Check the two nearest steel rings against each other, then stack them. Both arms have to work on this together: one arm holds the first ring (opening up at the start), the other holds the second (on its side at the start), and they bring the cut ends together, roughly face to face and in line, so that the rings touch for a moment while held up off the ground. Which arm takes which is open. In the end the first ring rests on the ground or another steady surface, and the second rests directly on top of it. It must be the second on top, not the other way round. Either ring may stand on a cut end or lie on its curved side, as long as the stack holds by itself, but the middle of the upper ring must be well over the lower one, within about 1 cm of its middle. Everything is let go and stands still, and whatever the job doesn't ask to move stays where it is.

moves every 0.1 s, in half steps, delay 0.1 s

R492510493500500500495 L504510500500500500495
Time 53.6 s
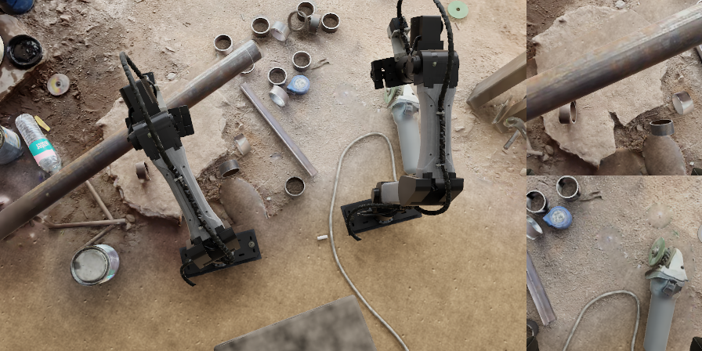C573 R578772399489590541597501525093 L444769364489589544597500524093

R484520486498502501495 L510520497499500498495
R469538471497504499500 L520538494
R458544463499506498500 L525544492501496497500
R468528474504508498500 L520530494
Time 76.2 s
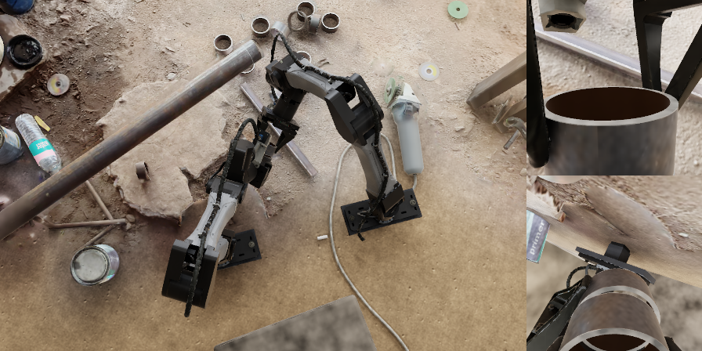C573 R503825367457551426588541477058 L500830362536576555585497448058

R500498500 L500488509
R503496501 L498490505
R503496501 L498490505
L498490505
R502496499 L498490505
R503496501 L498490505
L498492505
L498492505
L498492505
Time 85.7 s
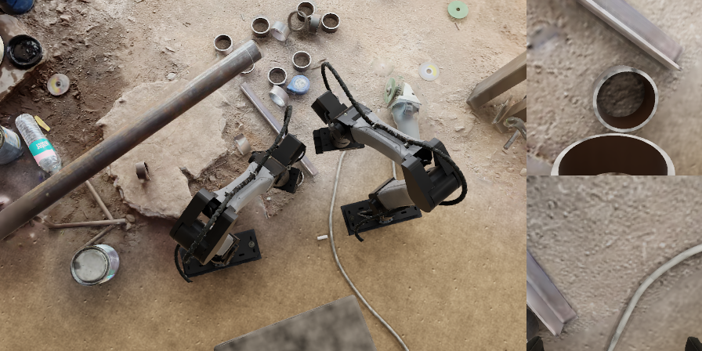C573 R554835375502599511599497515087 L518837349521597516593486467058

R530490507493486504500 L521504532512492501490
R527488509496486505500 L517504529513494503490
R521484514499488507500 L514506527511496503490
R511484512500488509500 L510506524509496504490
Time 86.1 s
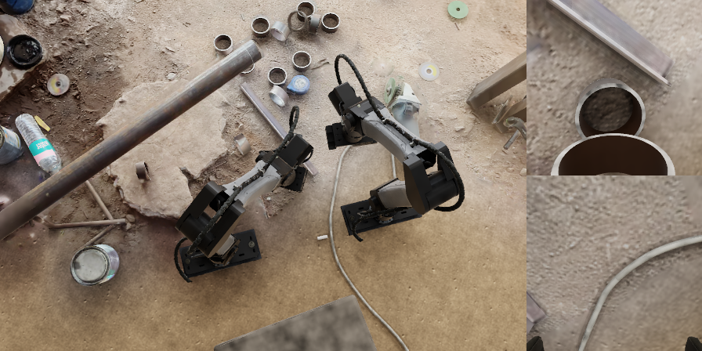C573 R562834377503600508598495517087 L522839350521596517594485468058

R504484512500490509500 L506504524509496504490
R500486509499492507500 L505502522509498504490
R500486509499492507500 L502502521509498504490
R500486509500494509500 L501504520507498505490
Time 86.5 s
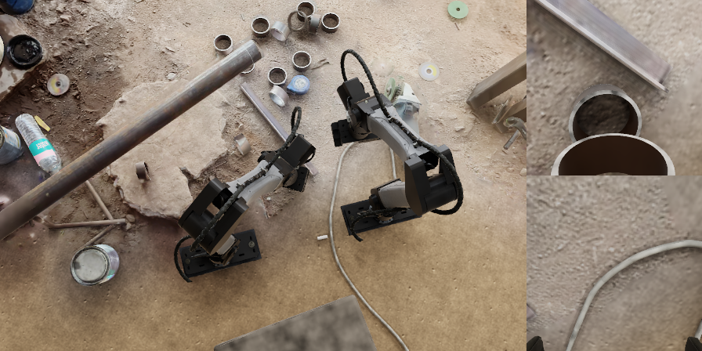C573 R565832378503600509598495518087 L523840351522596518594485469058

R502488508500494509500 L500506518507498505490
R497490506500494509500 L499506516507498505490
R491490505500494509500 L498504517507498505490
R487490505500494509500 L497504515505498506490
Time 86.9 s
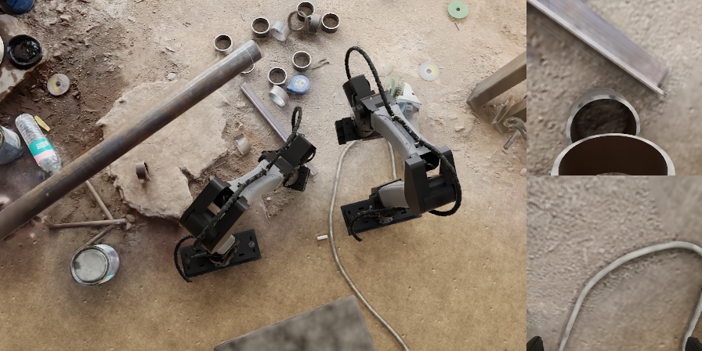C573 R568832379504600508598495519087 L523840352522596519594484469058

R487492505500494509500 L496504513506498508490
R487494505500496509500 L494504514506498508490
R488494502500496509500 L494502514506498508490
R488496502501496506500 L496502513505498506490
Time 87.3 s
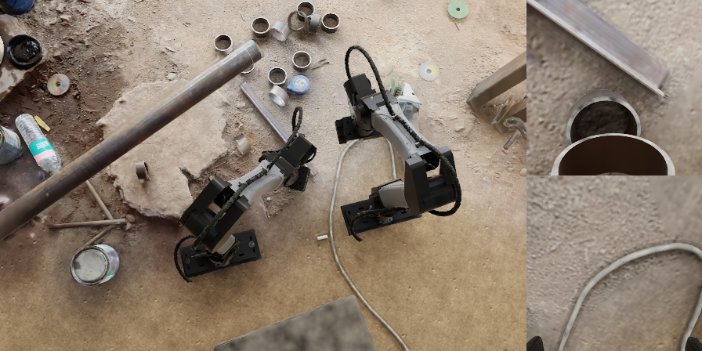C573 R567831380502600508598496520087 L523841352521596519594486469058

R492496502 L499498512
R495498503 L503496510
R497498504 L504494507
L505494504
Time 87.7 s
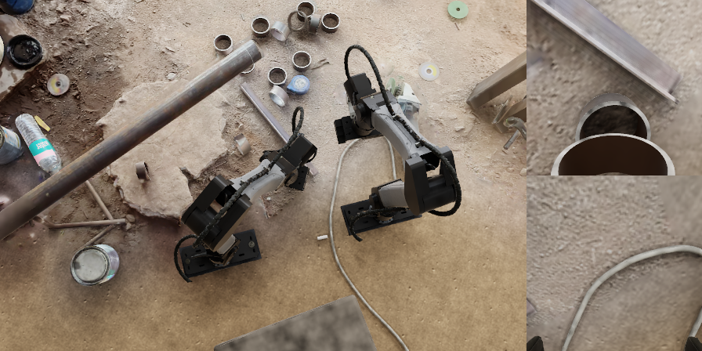C573 R566831380500600508598498521087 L522842353518596521594489469058

hold
hold
hold
hold
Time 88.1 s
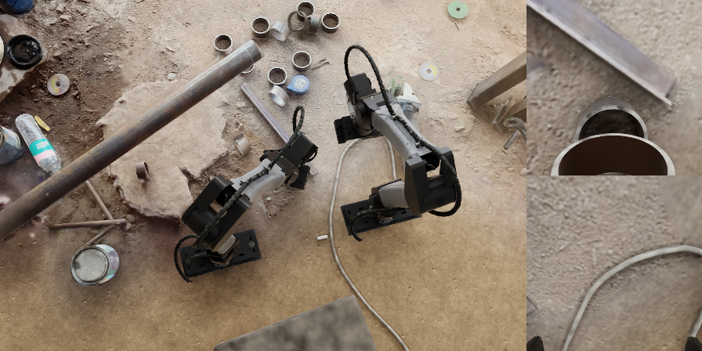C573 R566831380500600508598499521087 L523841354519596522594489469058

hold
L501506497
L504512498
L504518498
L504522498
L501524497
L500526496
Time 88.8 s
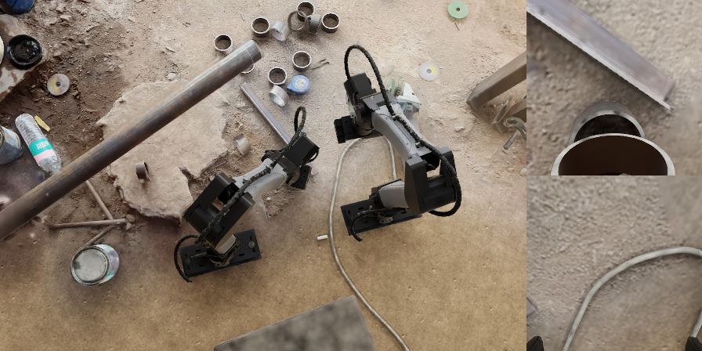C573 R566831380500600508598499521087 L524842354519596522594488469058

L496528493
L493532490
L491526491
L491520491
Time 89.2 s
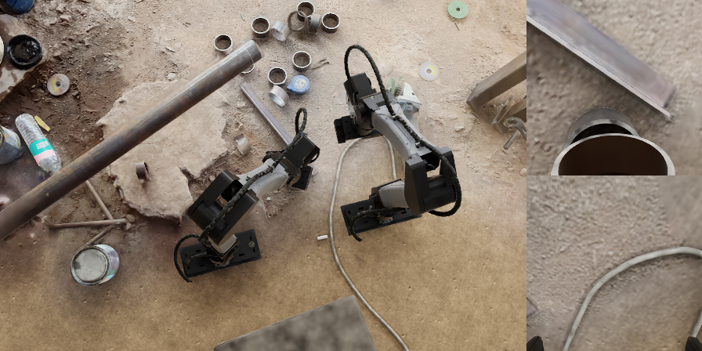C573 R566831380500600508598499521087 L525845354520596522594488469058

L492514493
L491514491
L490514489
L490514489
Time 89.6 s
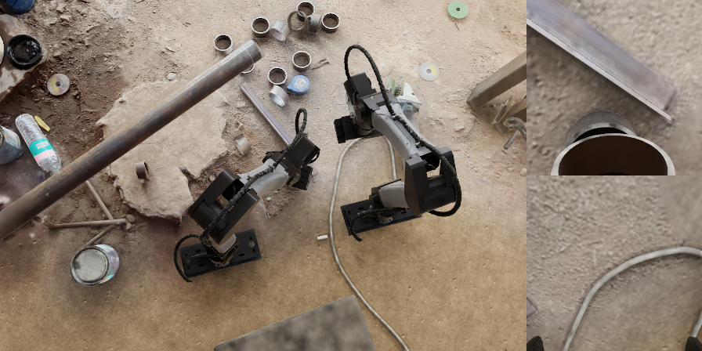C573 R566831380500600508598499521087 L525845355520595523594488469058

L490514489
L490512489
L492508493
hold
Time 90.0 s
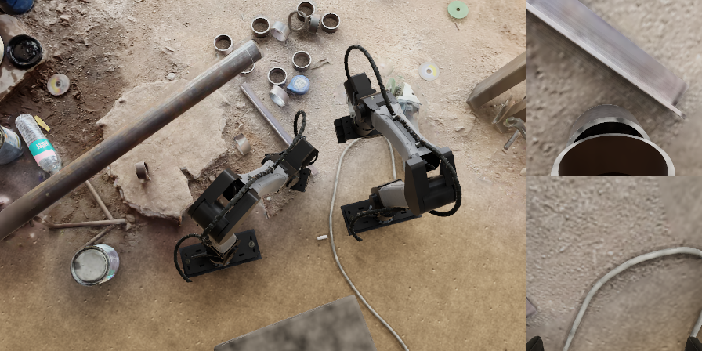C573 R566831380500600508598499521087 L524847354519596522594488469058

L499500498498500501531
L499500498498500501531
L499500498498500501527
hold
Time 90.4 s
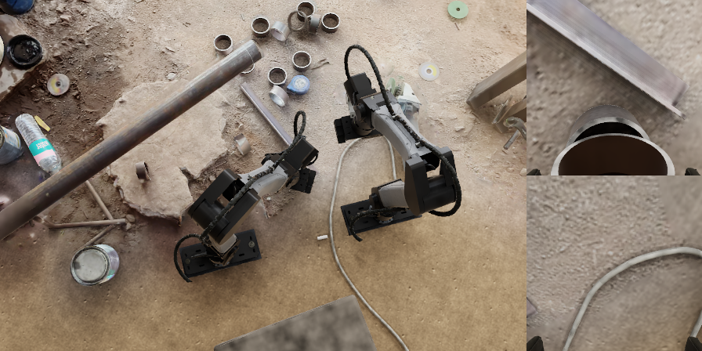C573 R566831380500600508598499521087 L524847354519596522594488469087

hold
hold
hold
L498486496
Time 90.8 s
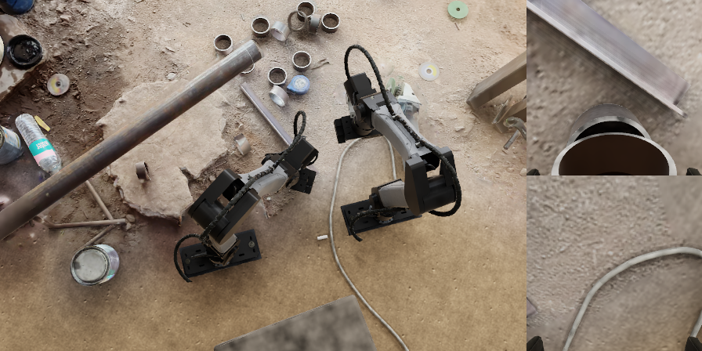C573 R566831380500600508598499521087 L524847353519596522594489469087

L495472494
L492440488
L491410487
L493408490504500495500
